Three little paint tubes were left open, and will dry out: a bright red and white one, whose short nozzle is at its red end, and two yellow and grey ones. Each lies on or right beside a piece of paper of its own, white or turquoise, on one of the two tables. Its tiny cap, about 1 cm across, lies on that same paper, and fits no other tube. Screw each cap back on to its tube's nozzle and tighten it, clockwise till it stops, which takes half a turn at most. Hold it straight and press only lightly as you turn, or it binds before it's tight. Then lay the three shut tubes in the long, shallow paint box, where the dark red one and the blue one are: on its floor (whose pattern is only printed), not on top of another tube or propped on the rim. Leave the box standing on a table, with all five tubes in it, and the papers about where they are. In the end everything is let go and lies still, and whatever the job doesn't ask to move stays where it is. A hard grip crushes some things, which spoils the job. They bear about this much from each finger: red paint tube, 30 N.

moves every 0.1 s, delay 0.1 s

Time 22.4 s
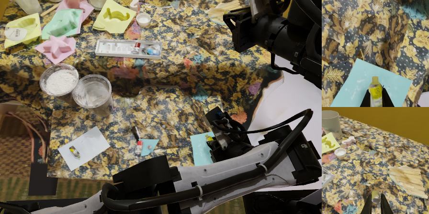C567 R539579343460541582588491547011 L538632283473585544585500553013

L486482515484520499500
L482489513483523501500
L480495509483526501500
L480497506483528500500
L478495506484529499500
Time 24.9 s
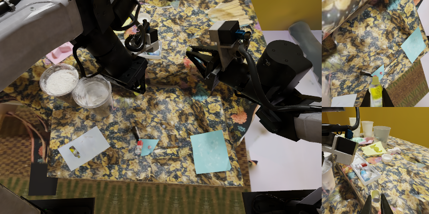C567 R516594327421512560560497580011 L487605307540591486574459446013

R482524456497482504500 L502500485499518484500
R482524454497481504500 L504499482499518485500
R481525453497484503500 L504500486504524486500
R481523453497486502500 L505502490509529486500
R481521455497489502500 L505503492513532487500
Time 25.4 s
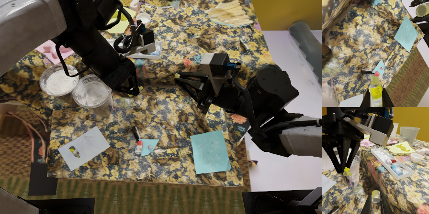C567 R509600311410505543542497591011 L486603305547586481553456428013

R488518467496492501500 L504504492510527489500
R487515476496501500500 L504504492511528489500
R487512482497507501500 L504504493512529489500
R487510486497511501500 L504504493512529489500
R493512494496513500500 L503505492510527489500
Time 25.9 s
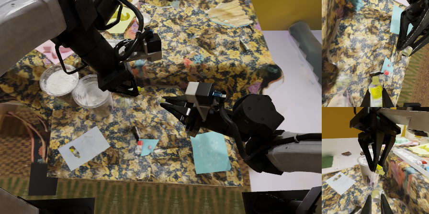C567 R500603299407502538537497593011 L486603305547586481522468408013

R499509500497512500500 L503505492506520491500
R500507503497512500500 L503504492506519491500
R499507503497511500500 L504504493506519491500
R497506501498511501500 L504504493506520491500
R497504502498511501500 L504504493506520491500
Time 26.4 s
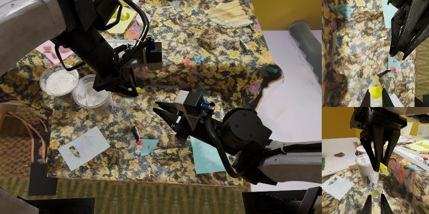C567 R497605298412503547547498588011 L486603305547586481497480402013

R496502503498511502500 L504504493507520491500
R496499504499511502500 L504504494506519491500
R498498504499508502500 L504505493512529489500
R499495505500506503500 L504504494519540486500
R500494505500504503500 L504504493514533488500
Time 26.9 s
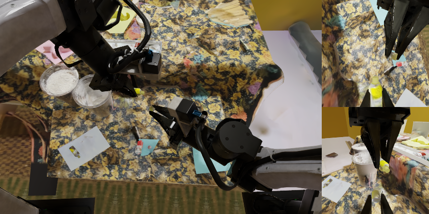C567 R496607298417504555555498583011 L486604305547586481467497406013

R499495503500503502500 L503504493508522490500
R498495502500502502500 L503505493502511493500
R498495501 L503505493499506494500
R498496501 L504504493497504495500
R499497501 L504505493496503495500
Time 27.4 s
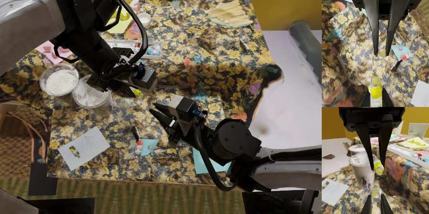C567 R496606298418503557557499582011 L486604305547586480451507413013

R500498501 L504504495496501496500
R500499500 L503503497497500497500
L502502499
L501502500
L500502501
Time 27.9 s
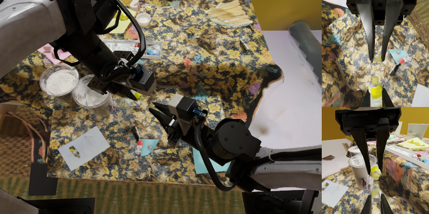C567 R496606298418502557557499582011 L486604303550583477450506414013

L500502501
L500503501
L500503501
L500502500
hold
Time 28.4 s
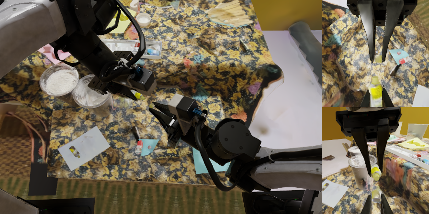C567 R496605298418502557557499582011 L487604303551583478450507414013

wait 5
L502502499500501501500
L505502498501502502500
L507502497502503503500
L506502497502503503500
L505501498501502502500
L502501500
hold
hold
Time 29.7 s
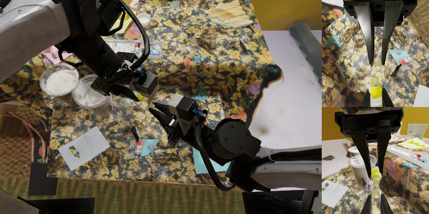C567 R496605298418502557557499582011 L488605303549584477448507415013

hold
hold
hold
hold
hold
L501498501
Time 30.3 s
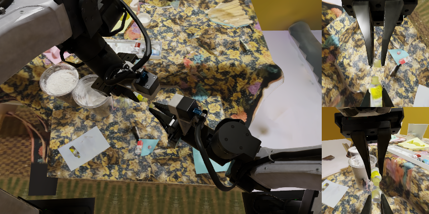C567 R496605298418502557557499582011 L488605302548585477448507415013

L501498501
L501498501
L501498502
L501498501
L501498501
L500498501
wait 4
L501500499
L502500498
L503500497500502500500
L505500495
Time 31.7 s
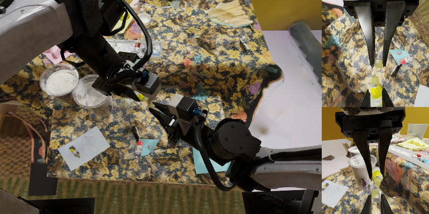C567 R496605298418502557557499582011 L488605303548585477447507415013

L505500495
L505500495500502500500
L505500495500502500500
L505500495500503500500
L506500494
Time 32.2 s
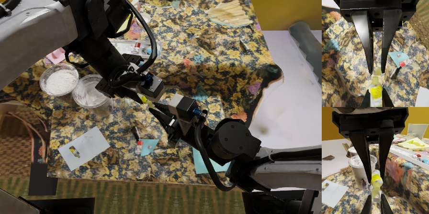C567 R496605298418502557557499582011 L490605301547585476445507417013

L508499492500504499500
L508499492499503499500
L508498493499502498500
L507498495499502497500
L505498495499501497500
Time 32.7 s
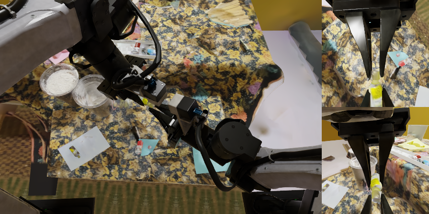C567 R496605298418501557557499582011 L491605300544586476443507418013

L505498495499501497500
L505498495499501497500
L505498496499501497500
L504498496
L503498496
L503498496
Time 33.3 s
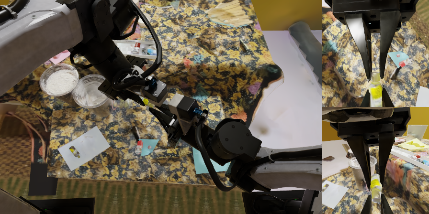C567 R496605299418501558558499582011 L491605300545586476443507418013

L503498496
L503498496
L503498496
L503498496
L502497496
L502497496
L503497496
R500499500518500487500 L503497496501506497500
R500499500537500474500 L503496496504512495500
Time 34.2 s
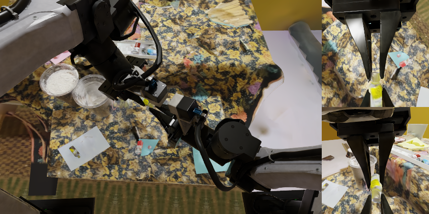C567 R496605299418502558558496582011 L491606300545586476442508419013

R500499500553500464500 L503496496506510499500
R499499500561499458500 L503496497507506504500
R499499499565499455500 L503496497501496506500
R499498499567499454500 L503495497497488507500
R499497499568499454500 L504493497493486503500
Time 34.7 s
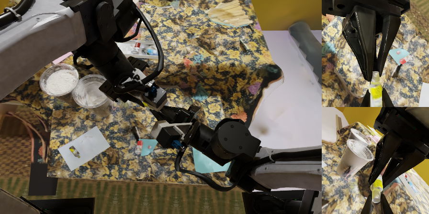C567 R497606299418503558535423553011 L491607300541588477440507421013

R499497499569499454500 L504492498492486500500
R498497498568498454500 L504492499491490495500
R498499497568498453500 L504493499490493491500
R498500497549499465500 L504494499494500488500
R497503497530499478500 L505495498497506487500
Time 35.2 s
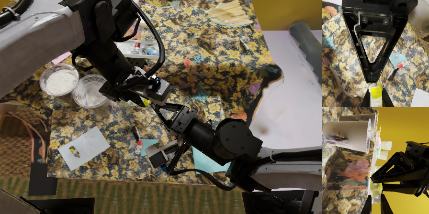C567 R497603299418500558485404479011 L491606300545586475448502414013

R498505497515499488500 L505496498502512489500
R498506498507499493500 L505496498507517490500
R498507498503499495500 L505496499506511496500
R498507499502499496500 L505496499504504501500
R499506499501499497500 L505496499500498503500
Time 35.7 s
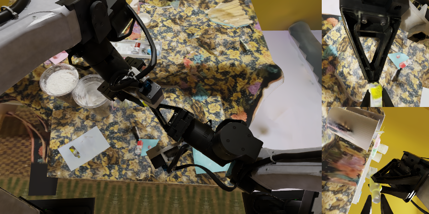C567 R496602299418500557477409467011 L491606300547584474439510421013

R499506499 L504495499498495503500
R499505499 L505494499499495502500
R499505499 L505494500500497501500
R499505499 L505494499
R499505499 L505494499
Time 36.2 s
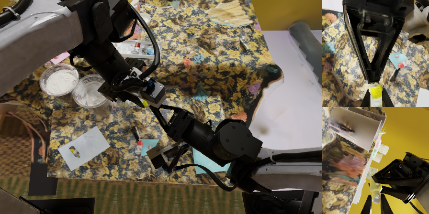C567 R496603299418501557476409466011 L491606299546585474442506418013

R499505499 L505494499
R499504499 L505493499
R499505499 L505494499
R499505499 L505493499
R499504499483499511508 L505494499
R499505499466499523500 L505493499
R499504499451499533500 L505493499
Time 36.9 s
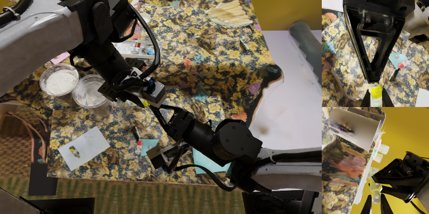C567 R496603299418501557482404476011 L491607299546585474443506418013

R499504499443499539500 L505493499
R498503499440499542500 L505493499
R498502499438499543500 L505493499
R498502499438499544500 L505493499
R499500499438499544500 L505493499
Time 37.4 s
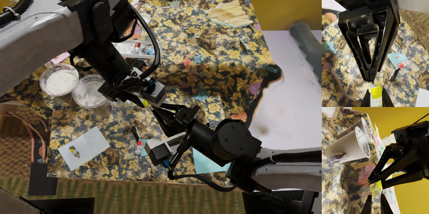C567 R497605299419502558528414543011 L491607299546585474443506418013

R499500499438499545500 L505493499
R499499499437499545500 L505494499
R499499500437500545500 L504493499
R499498500437500545500 L504494499
R500497501438500545500 L504494499
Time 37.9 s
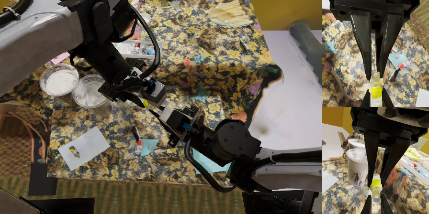C567 R496606298418504557557488582011 L491606300546585474443506418013

R500497502438501545500 L504494499
R500497502438501545500 L504494499
R500498502438501545500 L504494499
R500498502438501545500 L504494499
R501498503438502545500 L504494498
